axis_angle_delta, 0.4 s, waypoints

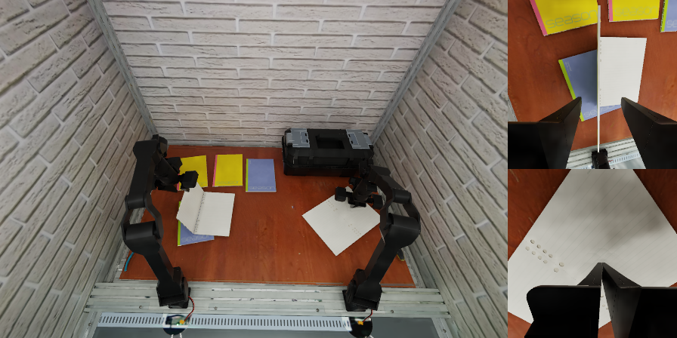R 361 -387 40, 2 0 -100, -23 -97 0, 0. L 339 333 181, 6 -21 -98, -6 -98 20, 48. Camera -122 52 890, 63 0 -78, 1 -100 1

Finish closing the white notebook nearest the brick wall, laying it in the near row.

right position: 0.0 0.0 0.0; rotation: 0.41 -0.89 0.21 0.1
left position: -0.1 -0.7 -3.8; rotation: 0.01 -0.01 1.00 0.6; gripper: 4.8
